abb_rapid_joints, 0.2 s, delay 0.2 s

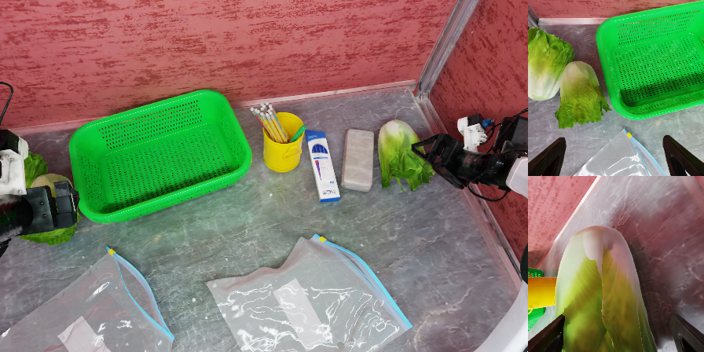R joints -32 120 79 -17 -44 13, 474 -454 64, 69 38 -62, -21 -71 -67, 93. L joints 1 84 77 -44 0 -1, 395 302 223, 63 -1 -78, -1 -100 1, 92. Camera 66 -7 750, 52 -9 -85, -16 -99 0
T_ROB_R: MoveAbsJ [-31.7,119.7,79.2,-16.8,-43.7,12.5], vmax, fine, tool0;
T_ROB_R: g_MoveTo 92.6;
T_ROB_L: MoveAbsJ [0.5,83.6,77.4,-43.9,0.2,-0.8], vmax, fine, tool0;
T_ROB_L: g_MoveTo 92.4;

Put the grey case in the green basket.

T_ROB_R: MoveAbsJ [-31.7,119.0,79.1,-17.2,-43.8,12.4], vmax, fine, tool0;
T_ROB_R: g_MoveTo 93.2;
T_ROB_L: MoveAbsJ [0.6,83.6,77.4,-43.9,-0.4,-0.8], vmax, fine, tool0;
T_ROB_L: g_MoveTo 93.0;
